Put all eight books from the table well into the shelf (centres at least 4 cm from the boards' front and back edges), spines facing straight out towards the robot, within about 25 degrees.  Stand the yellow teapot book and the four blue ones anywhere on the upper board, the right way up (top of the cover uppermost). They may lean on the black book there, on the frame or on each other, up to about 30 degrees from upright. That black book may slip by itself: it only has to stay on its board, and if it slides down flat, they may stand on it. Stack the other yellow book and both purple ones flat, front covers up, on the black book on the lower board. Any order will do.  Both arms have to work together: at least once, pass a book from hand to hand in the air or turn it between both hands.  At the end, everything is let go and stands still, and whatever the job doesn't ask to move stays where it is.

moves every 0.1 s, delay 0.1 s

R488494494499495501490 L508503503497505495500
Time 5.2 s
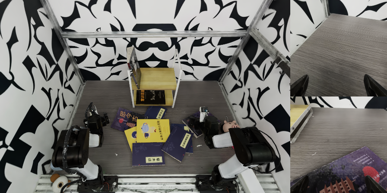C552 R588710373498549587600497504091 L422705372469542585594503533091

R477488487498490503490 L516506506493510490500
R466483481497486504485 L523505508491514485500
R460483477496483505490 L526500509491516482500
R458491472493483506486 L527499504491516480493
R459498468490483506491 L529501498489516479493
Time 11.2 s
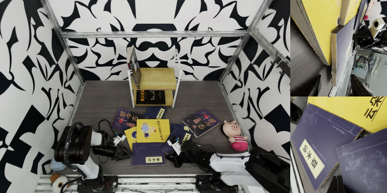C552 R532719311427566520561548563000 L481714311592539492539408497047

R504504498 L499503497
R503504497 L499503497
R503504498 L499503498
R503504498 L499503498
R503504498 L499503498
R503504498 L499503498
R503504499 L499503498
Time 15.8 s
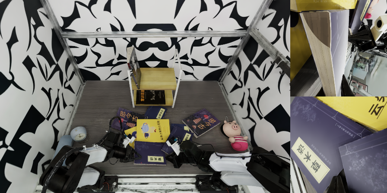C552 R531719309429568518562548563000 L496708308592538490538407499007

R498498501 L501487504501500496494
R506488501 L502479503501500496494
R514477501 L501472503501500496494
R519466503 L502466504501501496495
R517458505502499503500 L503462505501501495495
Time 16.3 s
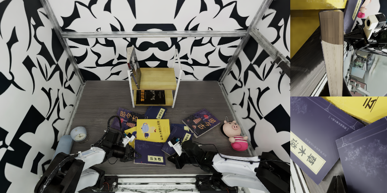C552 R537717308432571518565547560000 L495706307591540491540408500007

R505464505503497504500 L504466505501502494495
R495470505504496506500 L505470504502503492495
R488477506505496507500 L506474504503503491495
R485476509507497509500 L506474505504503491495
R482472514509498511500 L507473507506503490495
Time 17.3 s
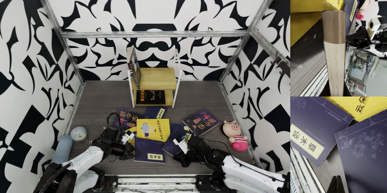C552 R540710308431571516564547561000 L495700309591540492540408501007

R495492506504500504500 L503490499502503494495
R497495504502500502500 L502496497500502497495
R498498502 L501499497
L500501498
L500502498
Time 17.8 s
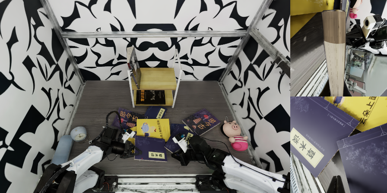C552 R538708310429568518561548563000 L496697309593535490535406498007

L499502498
L499502498
L499502498
L499502498
L499502499
L500502499
L500502499
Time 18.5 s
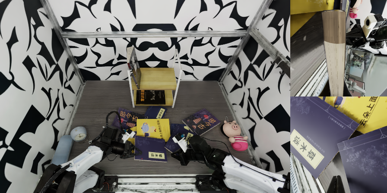C552 R538707310428567519561548563000 L496697309593535490535406499007

hold
hold
R502493503499504501514 L501494513507497502495
R503486507498507501506 L502486526515495503495
R505481510497510501505 L502476537521492505495
R506479512496512501500 L502470544525489505495
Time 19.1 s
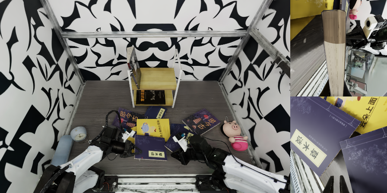C552 R538703312428566521562549561004 L497694313593536495536407492007

R507489508496510500500 L501478534519491505495
R508492507495510499500 L499480534519490505495
R509492508494511499500 L499477537520488505495
R507492507496509499500 L499479532518490504495
R507488509496510500506 L499473536522489504495
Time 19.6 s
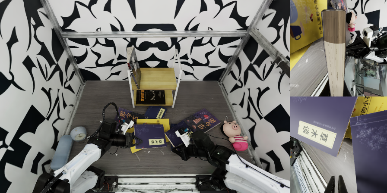C552 R539697315429565525567552553005 L497687322591540510541411479007

R507487509496511499506 L498471539524488504495
R508484512495513500507 L497467543526486504495
R508481513495514500500 L496462546529484504495
R509483513495514500505 L495461546530484503495
R509484512495514500500 L494460546531483503495
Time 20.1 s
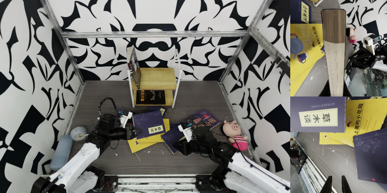C552 R539689319430564531571555544015 L496678333588538529547420463007

R510485512494514500505 L493461546531483503495
R510485512494514500500 L492460545532482502495
R510484513494515500505 L491459545532482502495
R509484512494514500500 L490459544532481501495
R509485513494515500505 L490462543532481502495
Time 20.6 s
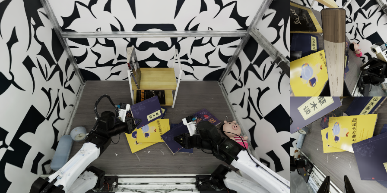C552 R541678324433563539574560531023 L495668345580528553557437447007

R510485513494515500500 L490464540532481502495
R510484513494515500505 L489467537532481502495
R510484513495515500500 L488470534532481502495
R510484513495515500505 L487475530531481503495
R511485513495515500500 L487476526531481503495
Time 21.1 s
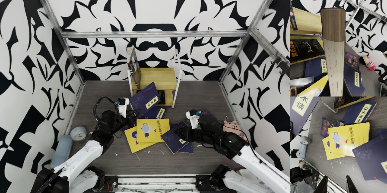C552 R542670329438564545576562517030 L494662356571513569567458439007

R511484513495515500505 L488477522531481504495
R511484513494515500500 L489477519532481504495
R511485513494515500505 L491478515531481505495
R511485513494515500500 L491479511531481506495
R511485513495515500505 L495479507530482508495
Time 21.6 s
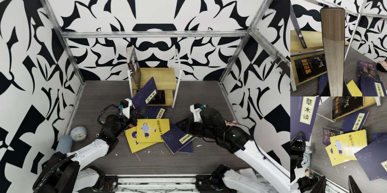C552 R543661333442565550576565505036 L495662361563500578576481438007

R511485513495515500500 L497481505529483509495
R511485513495515500505 L503484502528484511495
R512485513495516500500 L506487500526484513495
R512485513494516499505 L512490498524486515495
R512485512494516499500 L515491497523487516495
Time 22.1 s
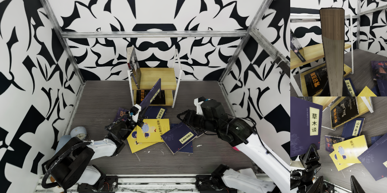C552 R544651339448565555574567490044 L503663360559488580581517444007

R512486513494515499505 L520491498521488517495
R513487512495515500500 L525490498521489517495
R513489511495515499500 L526487498520490515495
R512490510495514499500 L523489498517491513495
R512493508495512499500 L517491500514491511495
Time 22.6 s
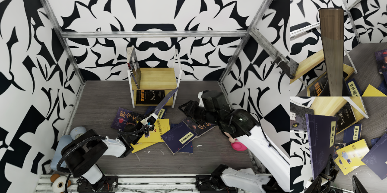C552 R546643343455567559570568477048 L518666355562487577571550451007

R511499505496509498500 L506490503510491505495
R511501504497509498506 L504492504508492503495
R509501504497508498506 L503493504506492502495
R508499505497508498500 L506493502506493502495
R507499505498507498500 L505493502505494501495
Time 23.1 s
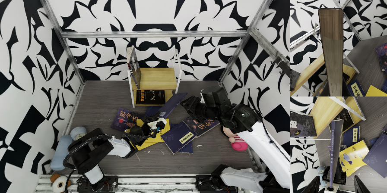C552 R547640345458568560567568471054 L524666353563487576565563457007

R507501504498506498500 L503495503504494501495
R508502503498506498500 L502496504503493500495
R507501504498506498500 L502497504503493500495
R507501504498506498500 L503497503503494500495
R507501504499506498500 L501497504502494500495
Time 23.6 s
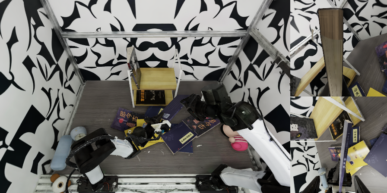C552 R547638346459568561566568468054 L527667352565487575561568459007

R508503503499505498500 L498496505502494498495
R507504503499505498500 L496495507501493497495
R507504503499504498500 L495496507500493496495
R506504502499504498500 L495494507500494496495
R506504502499504498500 L495494506500494495495
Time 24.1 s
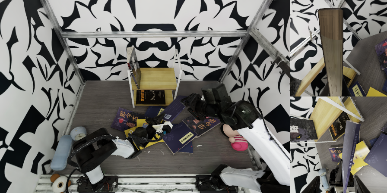C552 R548638346461569561566567466054 L528667352564487576560570461007

R505503502500503498500 L495495505500495496495
R503502502 L496496504500496496495
R502501501 L497495502500498497495
L498495501500499497495
L499497500
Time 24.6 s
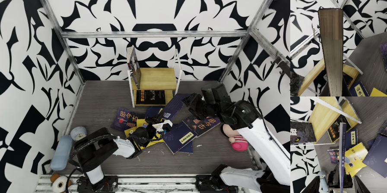C552 R549638347463569562566566465054 L527666353560486579563569464007

L500498499
hold
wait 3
R495510509
R491517516
R488521520
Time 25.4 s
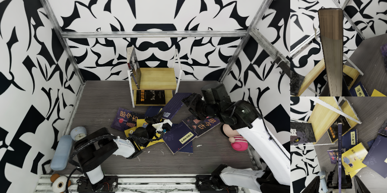C552 R549640348464570562566566464054 L527666353560485579564568464007

R487519520
R488512517
R489508515502498502500
R490507513502498502500
R491507511502497501500
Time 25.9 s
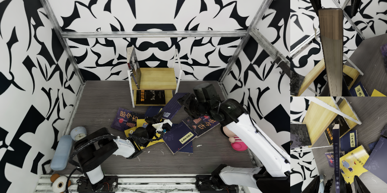C552 R546646354465571561566565462054 L527666353560485579564568464007

R492507507501497501500
R492506507501497501500
R492506507501497501500
R491508507501497501500
R492508506
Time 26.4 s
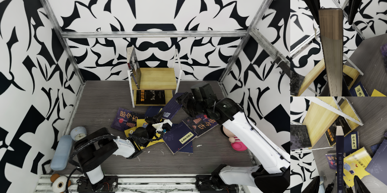C552 R545648356465571562566565463054 L527666353560485579564568464007

R494505504
R495503502
R495502501500497501460
R495503501500497501460
R495503501500498501465
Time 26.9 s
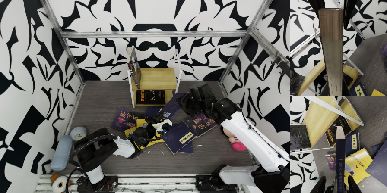C552 R544649357465570562566565463025 L527666353560485579564568464007

R496502501500498501486
R496500501501498501495 L502501499
R497500501500499501495 L502500499
R497500500500499501495 L502500498
L502500498
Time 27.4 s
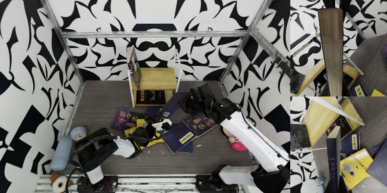C552 R544650358464570562566566464006 L526666354559485580566566464007

L502500498
L502500498
L502500498
L502500498
L502501498
L503501498
L503501498
L502501498
L502501498
L502501498
L502501498
L502501498
L502501499
L502501499
L502501498501501501529
L502501498501501501529
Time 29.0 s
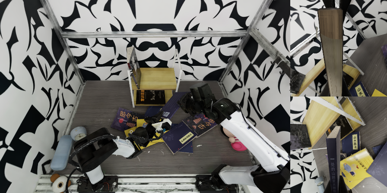C552 R543650358464570561566566464006 L527665353560485579563569465013

L500501500499500499521
R503495499 L492501508496495496500
R503493499 L489502511495493495500
R503494499 L489502510495494495500
R503494499 L487503504496494495500
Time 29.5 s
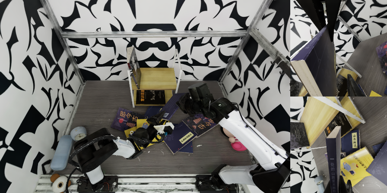C552 R543652358463571560566565463006 L529665351565485575560571463034

R503494499 L485504498497495496500
R503494500 L478507485498496498500
R503497500 L473507474499497499500
R502499501 L470503467
L479498476501498497500
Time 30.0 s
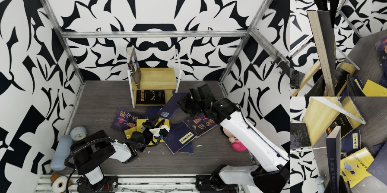C552 R543650357463570561566566464006 L522669344562487577562569462034

R491493510508499496495 L490504483501498503500
R480486519515498493495 L499511486501498510500
R479486519514498494495 L501513488501498512500
R475481524517498493495 L502519487500498516500
R474476528520499493495 L502525487500497519500
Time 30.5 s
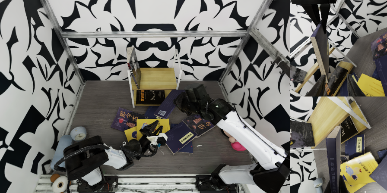C552 R538648361465565567570566473006 L521670338563488577558573463034

R477477524519499494495 L501524489500498518500
R475473525521500494495 L501528487500498520505
R475471527523502493495 L501529487500497521505
R479474523519502494495 L501525488500498518500
R479471525521503493495 L501526487500498520500
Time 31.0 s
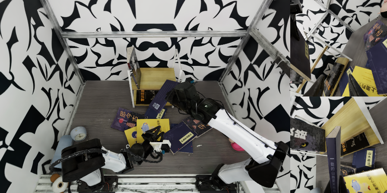C552 R528641367468551580576564490006 L524677331565500576543582463038

R481468527523504492495 L500527487500497522500
R484464532526505490495 L503529482501497524500
R488463534526506488495 L504530481501498525500
R500465538525508486495 L504529484501497525505
R508466539525509485495 L504529485502497526505
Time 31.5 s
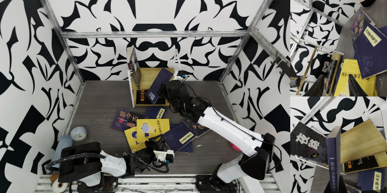C552 R523633377478532592584554502006 L526685323564515575522590463040

R519472540523510483495 L503529484502497526500
R525477540521511483495 L502530485502497526500
R521487531515509486495 L499527491502496521500
R517499525512507485495 L498527492502496521500
R513507521510506485495 L497525493502496519500
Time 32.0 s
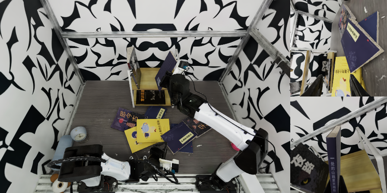C552 R531623389492511599592538503006 L529693317559528575501593464042

R513511520509506485495 L499522491501497518500
R509509517507504488495 L498517494501497514500
R506510512506504490495 L497516496501497513500
R503510507506503492495 L497515496501497512500
R501513506505503492495 L497515495501497511500
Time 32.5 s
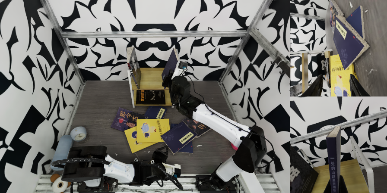C552 R535626392499503600597525500006 L530697313555536575487593465042

R501514506505503492495 L498513495501498510500
R500513505505503493495 L497513496501498510500
R501514505504503493495 L497512497501497510500
R500514505504503493495 L498511497501497509500
R499511505503502495495 L497509498502497507500
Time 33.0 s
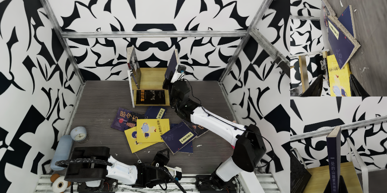C552 R537629393503497600599517497006 L531700311552541575480591465042

R498509505501501497495 L496507500502498506500
R498508505 L495506501502498505500
R498508505 L496505502502498504500
R497509505 L496504502502498504500
R496509505 L496504502501498504500
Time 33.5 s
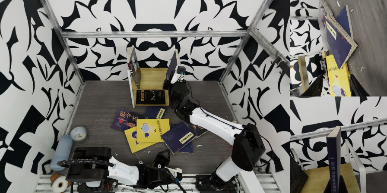C552 R537629393505496600599516496006 L531701311551541576478591465042

R496509504 L497504501501498503500
R497507503 L498502500
R498504501
hold
hold
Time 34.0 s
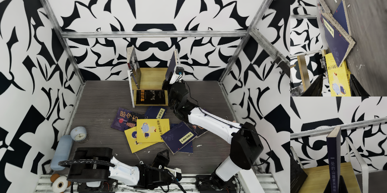C552 R537631394505496600599514496006 L530702311548542577475591466042

hold
R502503509
R504505517
R505508524
R506505527
